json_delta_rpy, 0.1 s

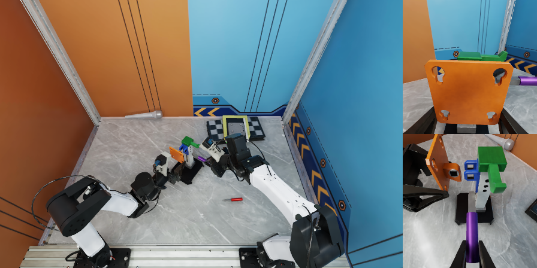R 314 -92 197, 43 64 -64, 83 -56 0, 14. L 338 40 174, 83 -56 1, -56 -83 1, 70. Camera -126 -66 896, 64 0 -77, 0 -100 0

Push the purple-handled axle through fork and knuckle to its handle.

{"right": {"grip": 0.00}, "left": {"grip": 0.62}}
